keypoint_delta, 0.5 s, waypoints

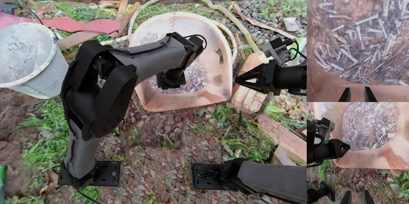R 264 390 222, -64 69 34, 72 69 -2, 17. L 52 538 280, -7 99 10, 99 5 16, 20. Camera 598, -1 93 36, 100 1 0

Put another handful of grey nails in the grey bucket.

R500500500503504500496497500 L502527507500500505492498501
